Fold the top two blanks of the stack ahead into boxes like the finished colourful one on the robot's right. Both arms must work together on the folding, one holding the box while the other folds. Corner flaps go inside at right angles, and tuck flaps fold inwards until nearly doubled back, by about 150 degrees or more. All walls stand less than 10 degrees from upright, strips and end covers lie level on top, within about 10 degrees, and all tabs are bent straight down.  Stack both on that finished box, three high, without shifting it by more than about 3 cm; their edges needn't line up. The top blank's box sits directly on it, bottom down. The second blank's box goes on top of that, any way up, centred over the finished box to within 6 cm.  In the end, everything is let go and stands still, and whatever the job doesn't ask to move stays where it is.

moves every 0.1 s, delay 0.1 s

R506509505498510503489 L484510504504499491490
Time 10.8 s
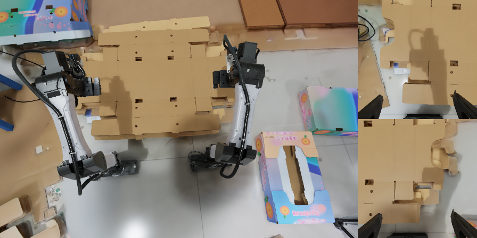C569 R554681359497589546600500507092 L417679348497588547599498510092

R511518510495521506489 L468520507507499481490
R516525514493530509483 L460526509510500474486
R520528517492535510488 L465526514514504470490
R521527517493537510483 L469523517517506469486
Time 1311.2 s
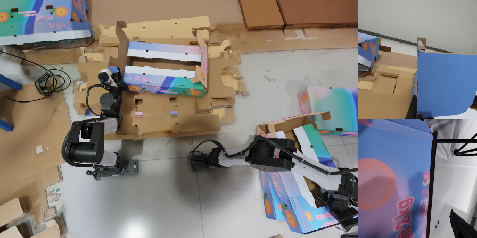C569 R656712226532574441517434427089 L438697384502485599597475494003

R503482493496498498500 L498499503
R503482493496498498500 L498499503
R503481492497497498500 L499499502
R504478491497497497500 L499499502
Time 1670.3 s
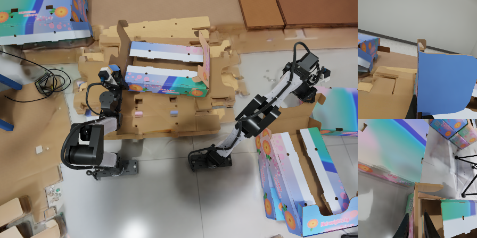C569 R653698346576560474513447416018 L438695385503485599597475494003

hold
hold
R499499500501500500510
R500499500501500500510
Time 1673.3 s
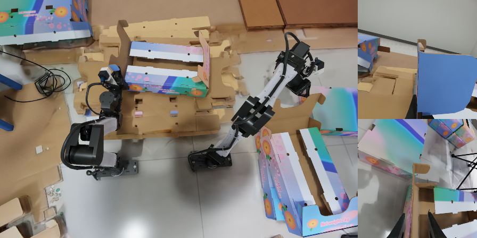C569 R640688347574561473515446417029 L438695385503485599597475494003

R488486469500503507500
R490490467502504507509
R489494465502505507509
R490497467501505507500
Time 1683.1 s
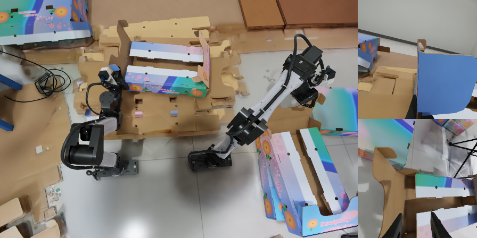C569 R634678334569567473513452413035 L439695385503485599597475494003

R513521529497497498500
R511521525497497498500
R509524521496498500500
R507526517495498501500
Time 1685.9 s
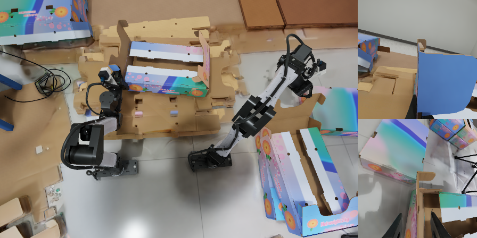C569 R646692350577559476512450415034 L439695385503485599597475494003

R518519494499499503500
R518519494499499503500
R512515495499499503488
R506511496500499503488
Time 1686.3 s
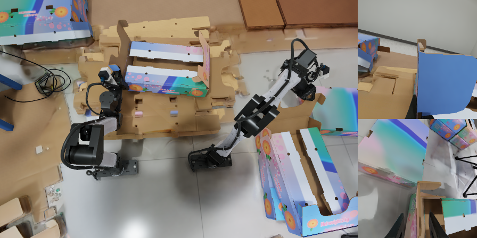C569 R651696348577559475513449415028 L439695385503485599597475494003

R502506498501499502494
R502504498
R502503498
R502502498
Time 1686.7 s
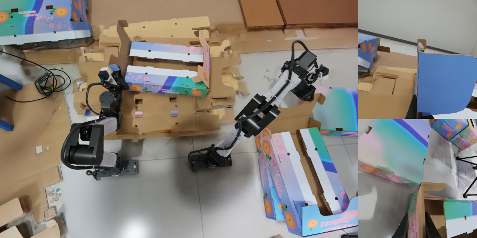C569 R652698348576560475514448416019 L439695385503485599597475494003

R501501498501500501494
R501500499501500501494
hold
hold
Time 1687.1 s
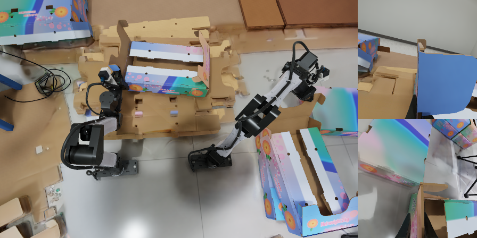C569 R653699348575561476515449415014 L439695385503485599597475494003

hold
hold
R500499500500500500495
R500499500500500500495
hold
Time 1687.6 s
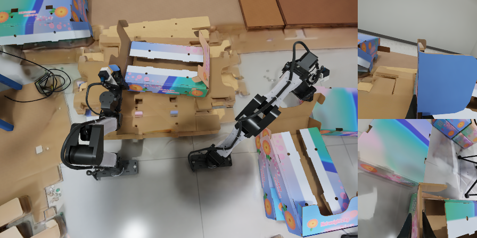C569 R653699348575561476515449415009 L439695385503485599597475494003

hold
hold
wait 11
R500499500500500500492
R500500500500500500492
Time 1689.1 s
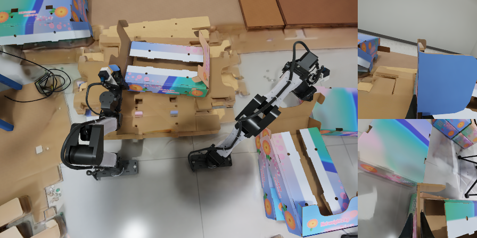C569 R653699348575561476515449415005 L439695385503485599597475494003

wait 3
R500498497501500500498
R501497495503500500498
R501496494505500500498
R501494492507500501498
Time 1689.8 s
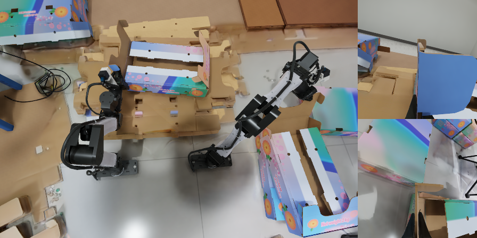C569 R653699348575562477515450415003 L439695385503485599597475494003

R501489484512500501498
R501485477517500502498
R501483472520500502498
R500486471521499503498
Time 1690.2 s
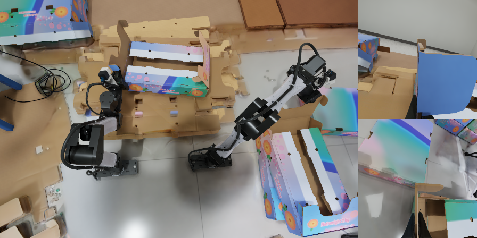C569 R654696344574566484515462409003 L439695385503485599597475494003

R498490474520498503498
R497493478518498503498
R496496482515498503498
R496499490510498502498
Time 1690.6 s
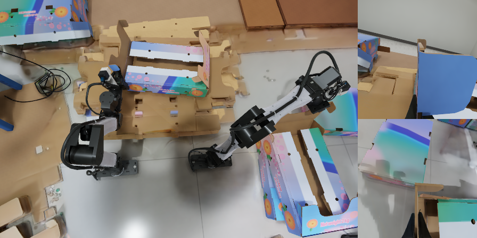C569 R656692335572569498515482403003 L439695385503485599597475494003

R495500492508498502498
R495501493508498502498
R495500492508498502498
R495501491508498502498
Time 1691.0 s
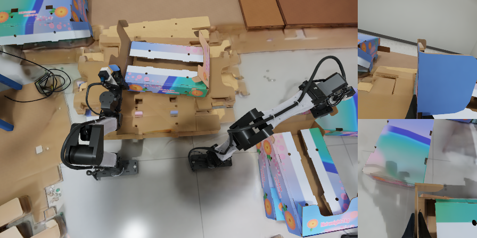C569 R657691332571571504515491402003 L439695385503485599597475494003

R495501492507498502498
R495501492507498502498
R494502494506498501498
R494502496504498501498
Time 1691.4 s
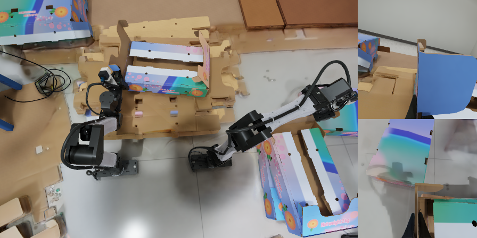C569 R657690329570571509515498401003 L439695385503485599597475494003

R494503499503498501498
R494502500
R494502499
R494502499
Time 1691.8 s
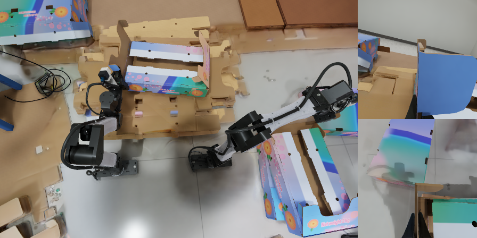C569 R657690328570571511515500401003 L439695385503485599597475494003

R494502500
R496503500
R497503500
R498503500
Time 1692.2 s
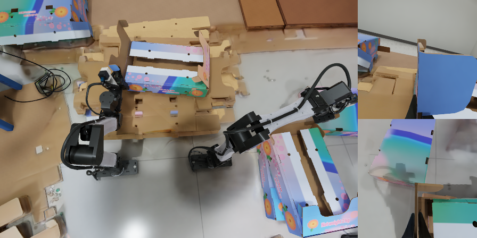C569 R656690328570570512516501401003 L439695385503485599597475494003

R498502500
R499502500
R499502500
R499502500
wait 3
R501500490506501501498
R503500481513501502498
R504500475518500503498
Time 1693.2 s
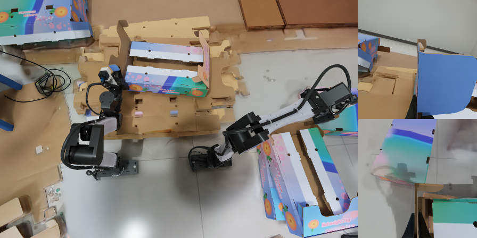C569 R656690327569570515517505402003 L439695385503485599597475494003

R505501473520500504498
R505504475520500504498
R504505478521500504498
R504507480521499504498
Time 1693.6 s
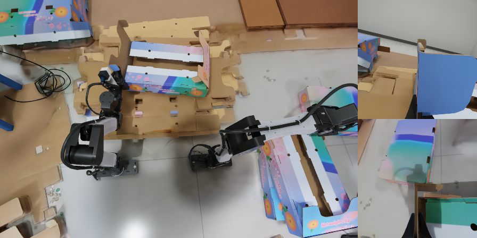C569 R657690318567568530516527405003 L439695385503485599597475494003

R504508481521499504498
R503509483521499504498
R503510485521499504498
R503511486521499504498
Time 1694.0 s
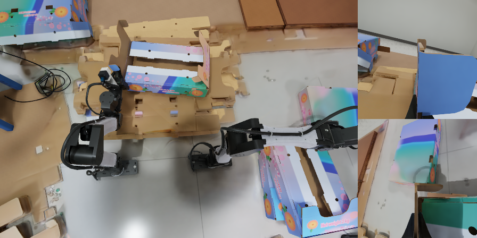C569 R658691311565561545514549414003 L439695385503485599597475494003

R504512487521499504498
R505514489522499505498
R505516490522498506498
R505514494518498505498
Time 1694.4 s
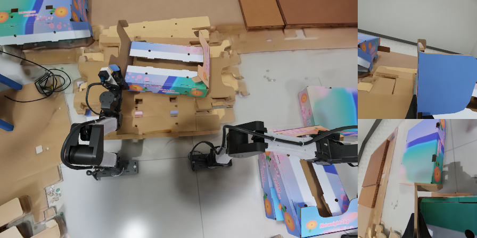C569 R659694305564552557512567426003 L439695385503485599597475494003

R504511497514498504498
R503508499511498503498
R504507499510499503498
R505507498509499503498
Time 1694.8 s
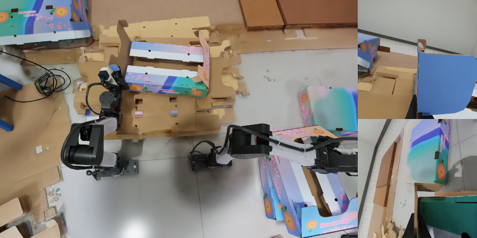C569 R659696303562545564511576436003 L439695385503485599597475494003

R505507498509499502498
R505506499507500502498
R505504499505500502498
R505502499504500501514
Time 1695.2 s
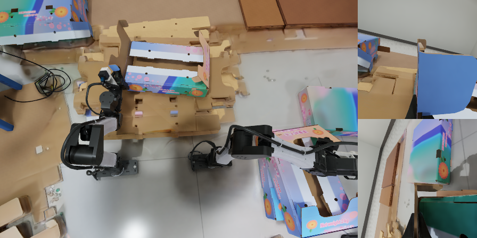C569 R659698303561542567510580441003 L439695385503485599597475494003

R506502499503500501505
R506502499
R507501499
R506499498
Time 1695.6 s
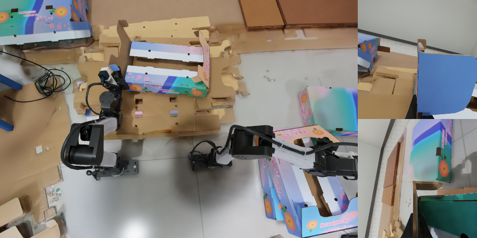C569 R659699303560542568508582443005 L439695385503485599597475494003

R505497498
R504495499
R503495499500500498507
R503494499499500498507
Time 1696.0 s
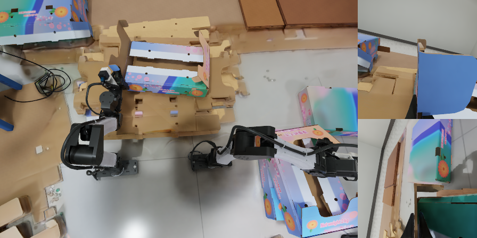C569 R659700303560541569507582444006 L439695385503485599597475494003

R502495500
R501496500
hold
hold
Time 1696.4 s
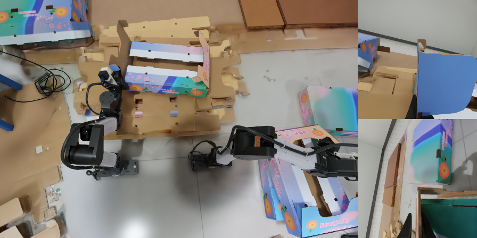C569 R660698303560541568508582444011 L439695385503485599597475494003

R500499500500500500517
R500499500500500500517
R500500500500500500508
hold
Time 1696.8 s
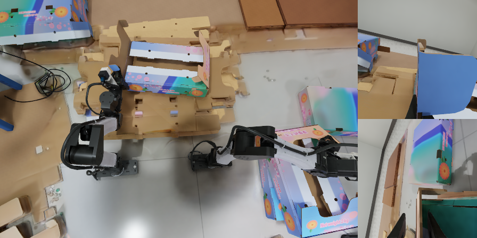C569 R660698303561541568509582444027 L439695385503485599597475494003

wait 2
R493497493
R487492487
R484488483
R485481485499499495500
